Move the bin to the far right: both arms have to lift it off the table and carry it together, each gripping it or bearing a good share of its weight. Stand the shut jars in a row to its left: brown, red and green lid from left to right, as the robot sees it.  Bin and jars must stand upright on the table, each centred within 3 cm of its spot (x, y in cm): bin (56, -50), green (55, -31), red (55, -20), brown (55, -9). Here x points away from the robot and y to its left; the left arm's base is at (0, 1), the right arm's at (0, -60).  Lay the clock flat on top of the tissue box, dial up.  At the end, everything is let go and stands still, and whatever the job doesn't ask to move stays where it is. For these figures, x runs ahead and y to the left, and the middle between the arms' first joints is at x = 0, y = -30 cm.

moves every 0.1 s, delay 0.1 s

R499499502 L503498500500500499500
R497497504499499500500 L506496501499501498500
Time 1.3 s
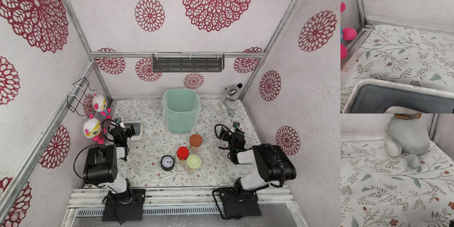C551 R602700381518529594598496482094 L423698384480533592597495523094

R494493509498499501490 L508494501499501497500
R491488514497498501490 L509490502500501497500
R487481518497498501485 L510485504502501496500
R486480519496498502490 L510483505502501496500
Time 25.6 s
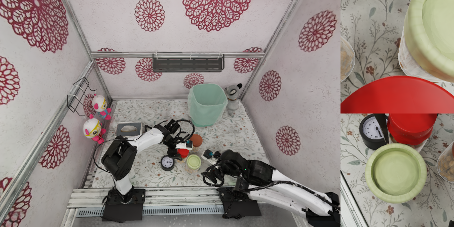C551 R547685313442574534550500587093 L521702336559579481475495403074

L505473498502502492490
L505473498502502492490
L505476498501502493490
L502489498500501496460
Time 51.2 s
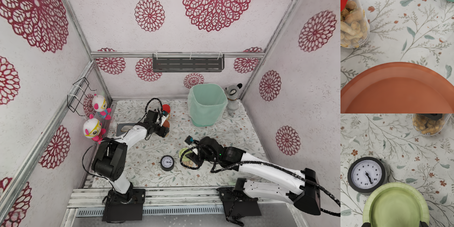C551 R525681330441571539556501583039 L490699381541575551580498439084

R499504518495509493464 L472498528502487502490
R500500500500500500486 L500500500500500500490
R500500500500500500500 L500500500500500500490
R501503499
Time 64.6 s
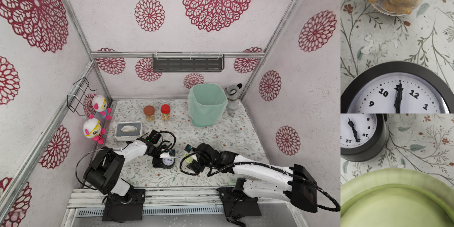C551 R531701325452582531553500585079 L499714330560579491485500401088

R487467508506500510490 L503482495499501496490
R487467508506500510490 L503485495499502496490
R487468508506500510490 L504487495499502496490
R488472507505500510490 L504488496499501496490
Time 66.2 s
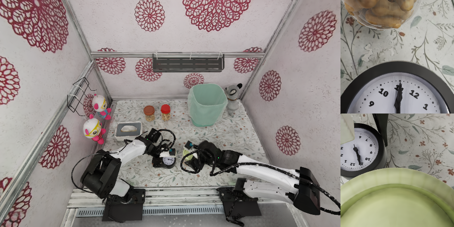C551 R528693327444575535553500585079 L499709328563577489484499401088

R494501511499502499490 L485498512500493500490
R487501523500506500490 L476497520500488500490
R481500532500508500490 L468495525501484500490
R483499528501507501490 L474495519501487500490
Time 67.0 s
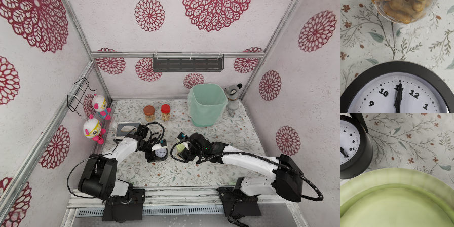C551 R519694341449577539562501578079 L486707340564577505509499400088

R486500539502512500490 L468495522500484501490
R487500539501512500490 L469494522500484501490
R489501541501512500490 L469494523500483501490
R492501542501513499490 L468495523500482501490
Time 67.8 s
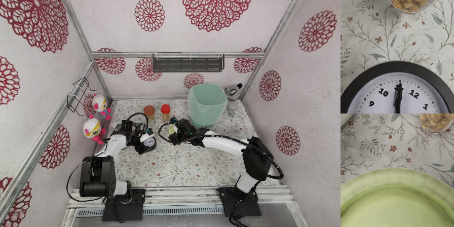C551 R508694366457575550578502563079 L468702354560575527542499409088

R505505540500513497490 L464500527499480503490
R508507540499513496490 L462501528499479503490
R510509535498512496490 L464501527499480503490
R513509537498513495490 L461500530499479503490
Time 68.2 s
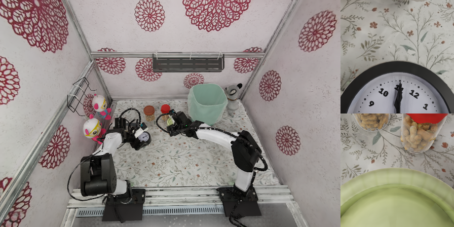C551 R505693380462574556585503553079 L458700361554575537558499418088

R516509537498513495490 L460499531499479503490
R515509532498512495490 L462500529500480504490
R518509533498512495490 L460499529500479504490
R521510534498513495490 L458499530500478503490
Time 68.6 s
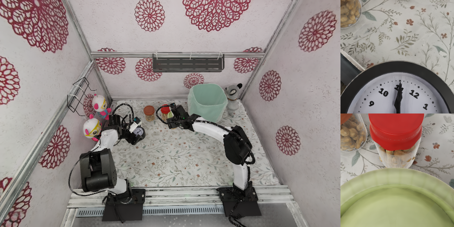C551 R506694393469574560590503543079 L449698368547575546571498430088

R520509530497511495490 L459499529500479503490
R522509531498512495490 L457499531500478504490
R524509530497512495490 L456499531500478504490
R521509526497510495490 L459499529500479504490
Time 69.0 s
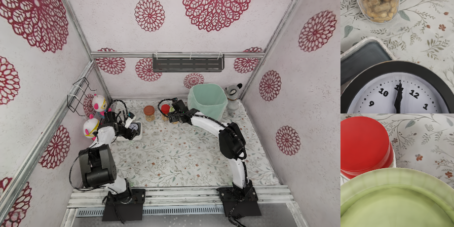C551 R510694405475574563594504534079 L439697376539576553582497443088

R523511528497511495490 L460508527500480504490
R525512530497511494490 L462516525500481504490
R524519529497511494490 L469524519500486504490
R524526527497511494490 L475527514501489504490
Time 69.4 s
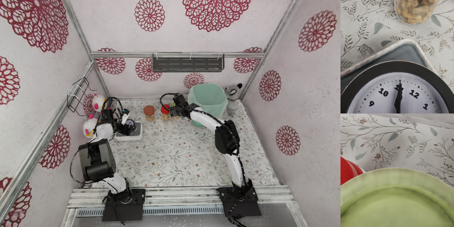C551 R513695417480573565597504525079 L431699382530577557590496457088

R520533514496509494490 L482522510502493504490
R515536504496506494490 L486521506502494504490
R510531497497503495490 L487518503501495504490
R507526496498502496490 L487514502500495504490
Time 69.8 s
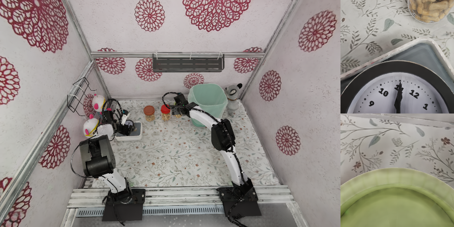C551 R517702423486575565598503518079 L429704385528576558592497460088

R507520497499502496490 L487510502500495504490
R506515497499502496490 L487510502500495504490
R506513497499502496490 L488510501499495504514
R507514496498502496490 L488510501499495504506
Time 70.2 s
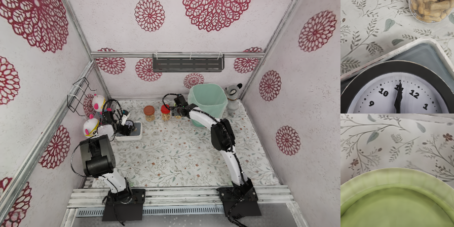C551 R517704423486575565598503518079 L429704385527576559592498460088

R507514496498502496490 L489510500499496503505
R507515495498502495490 L493510498498497502500
R507514496498502496490 L496509496497498501500
R505510497498501497490 L498506497
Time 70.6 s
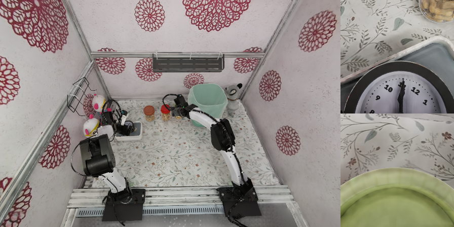C551 R518705423487575565598502517079 L426706386524576561593500463093

R503509496498501497516 L499503498
R503508495498500497516 L500502498
R503508496497500498515 L500501498
R503511493495499498500 L501501498
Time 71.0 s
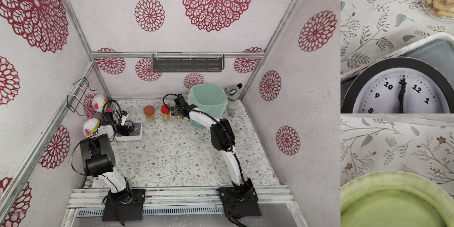C551 R518704424489573568599501516093 L426706386523577560593501464093

R502512491495499498500 L501501498
R501512491495499498500
R501510492495499498500 L500496495
R500506495497499499500 L499491493
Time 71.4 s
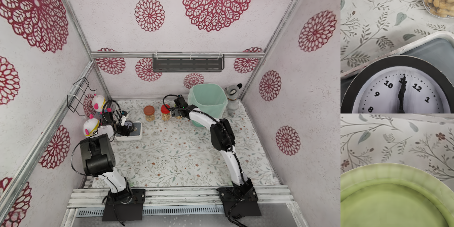C551 R519706423490574566599500515093 L426707385523577560593500464093

R500497493 L496480486
R499489490 L495467481
R501477481 L494455478503502501500
R502460474 L496449477504503501500
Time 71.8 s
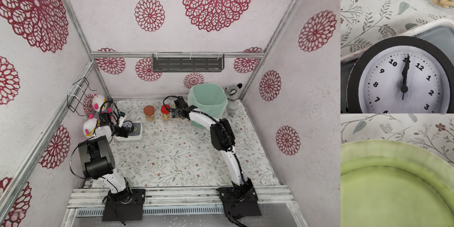C551 R520709421492577563599498516093 L423704380521579557594498467093

R502441470503500503500 L498449477504505500500
R500429471505500504500 L499451476503505500500
R500437476505500504500 L502460480503505499500
R502453480504501502500 L506469486503506499500
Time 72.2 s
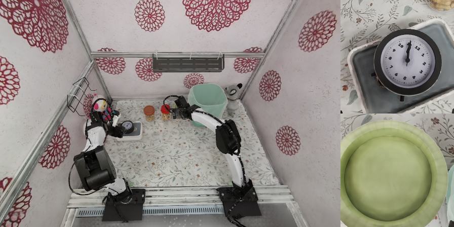C551 R521698412490577563599499517093 L419692373519579559595501469093

R504471484 L508476491503506498500
R506480487 L508479494503505499500
R505480489 L506478497504505499500
R504475491 L506477498505504500500
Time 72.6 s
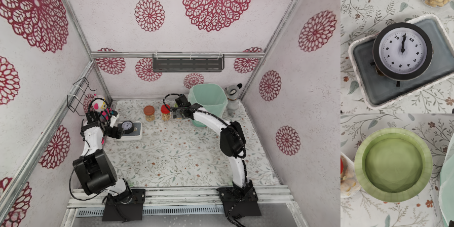C551 R521692408490578562599499517093 L419689369521580557595499467093

R502473494503501501500 L505477500506504500500
R502472494504501502500 L505478500506504500500
R502473494504501502500 L505478501506504500500
R501470494505501502500 L505477501506504500500
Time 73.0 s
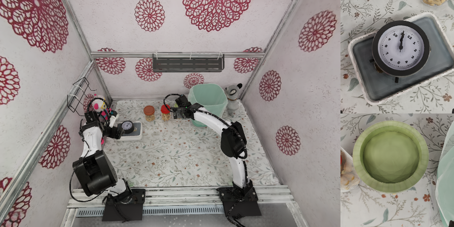C551 R522691406491579561599498517093 L418688368521580556594498467093

R501470494505501502500 L505477501506504500500
R501474495504501502500 L505478502507504500500
R501478497504501502500 L506480502507504500500
R501479498504501502500 L506481503507504500500
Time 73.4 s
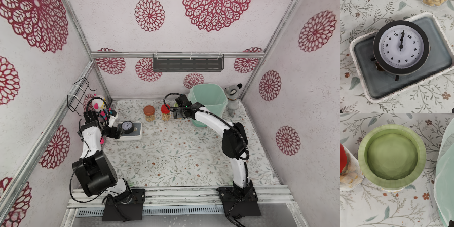C551 R522688405491578562599499517093 L418687368521580556594498467093

R501480499504500502500 L506482503506504500500
R501479499504500502500 L506482503506504500500
R501481499504501501500 L505484503505503501500
R500487499503500501500 L504489502504502501500
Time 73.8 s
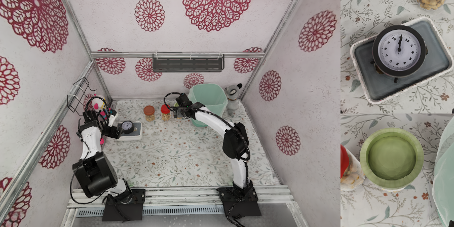C551 R522685405490577563599500516093 L419684368522578558594499465093

R500496500 L503495501
L502500501
R499503501 L501501501
R499502501
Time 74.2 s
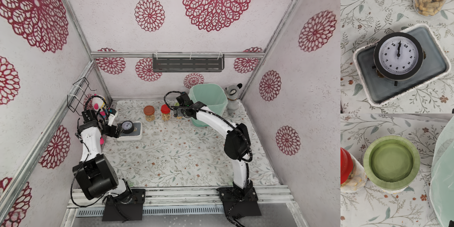C551 R522683404489576564599500516093 L419682368522577560593501464093

R499502501
R499502501
R499502501
R499502501
R499502501
R500502501
R500502501
R500502500
R500502500
R500502500
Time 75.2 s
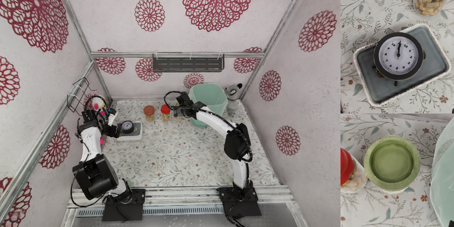C551 R522683404489575565599500516093 L419682368522577560593501464093

hold
hold
hold
hold
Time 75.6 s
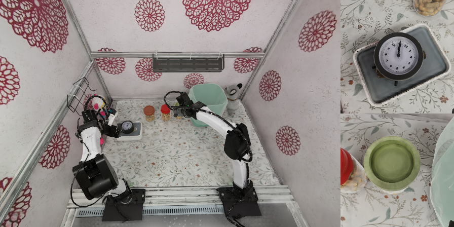C551 R522683404489576565599500516093 L419682368522577560593501464093

hold
hold
hold
hold
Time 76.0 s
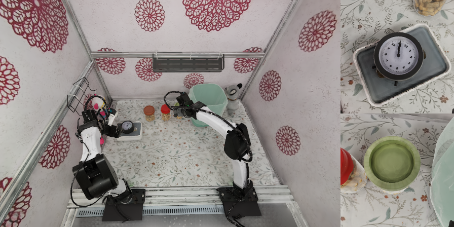C551 R522683404489576565599500516093 L419682368522577560593501464093

done
